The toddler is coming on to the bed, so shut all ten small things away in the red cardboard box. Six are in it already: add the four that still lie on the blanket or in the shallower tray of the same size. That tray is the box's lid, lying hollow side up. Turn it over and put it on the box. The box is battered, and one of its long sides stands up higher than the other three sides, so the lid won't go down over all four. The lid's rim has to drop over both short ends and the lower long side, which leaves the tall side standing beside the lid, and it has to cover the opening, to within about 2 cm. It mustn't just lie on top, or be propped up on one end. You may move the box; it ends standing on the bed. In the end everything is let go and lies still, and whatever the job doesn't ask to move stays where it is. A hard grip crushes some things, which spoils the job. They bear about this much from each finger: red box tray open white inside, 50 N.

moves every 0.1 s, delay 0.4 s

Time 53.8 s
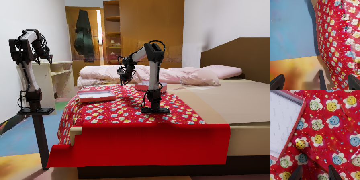C515 R469578563460588526558503581039 L319530556499589546600500502094

R419485467506456509500
R429488467505459508505
R440490466503463506505
R456490469501469504500
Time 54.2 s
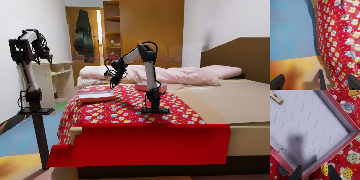C515 R444582553451587508518501598039 L319530556499589546600500502094

R466490473500475503500
R478489477499481502500
R485490480498486501500
R492489483497490501500
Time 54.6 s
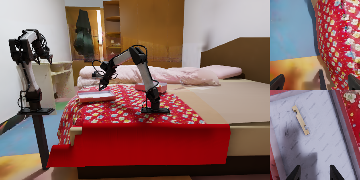C515 R422582545445584493479495598044 L319530556499589546600500502094

R496489486497493501500
R497489487497495501500
R497489488497496501500
R496488489497497502500
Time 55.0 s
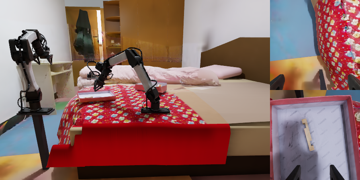C515 R414582541446583486463492593044 L319530556499589546600500502094

R496488489497497502500
R496490490497498502500
R498493493
R499496496
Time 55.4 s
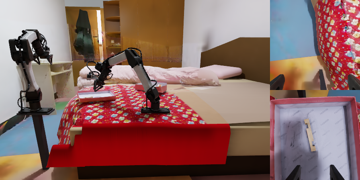C515 R414582540447584484461493592044 L319530556499589546600500502094

R501497499
R500497501
R500497501
R500497501
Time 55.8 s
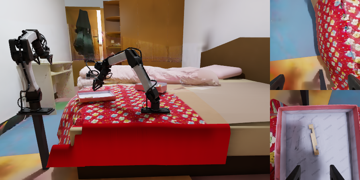C515 R413580538447582481459494591044 L319530556499589546600500502094

R500497501
R500497501
R500498501
R500498501
R500498501
R500498501
R500498501
R500498501
R500498501
R500498501
R500498501
R500498501
R495504499
R491510498
R484521495501500501494
R478533492500500500494
R476542491500500499494
R478551493499501496500
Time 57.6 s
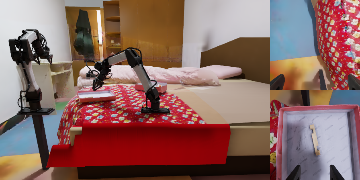C515 R413580537446582480459495591044 L319530556499589546600500502094

R484550497499502495500
R488543500500502496500
R489534502501502497500
R490531501
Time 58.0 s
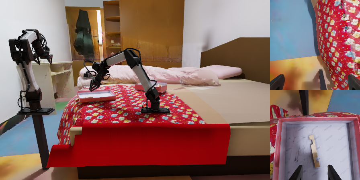C515 R407582534443580480458493591037 L319530556499589546600500502094

R493530501501501497500
R495527501500500497500
R497524502500501497494
R498524502500501496494
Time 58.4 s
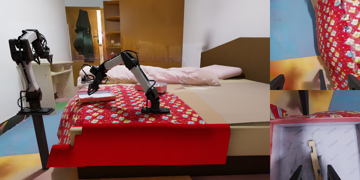C515 R404588533444580480459494591037 L319530556499589546600500502094

R498524502500501496488
R498524502500500496488
R499520501501500497488
R498510501501500499489
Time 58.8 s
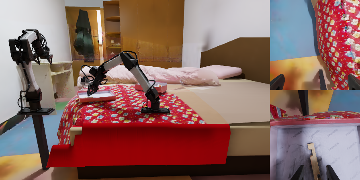C515 R402590533444580480459493591033 L319530556499589546600500502094

R497501501502500501490
R499501500501500500493
R500501500500500500494
R501501500500500500495
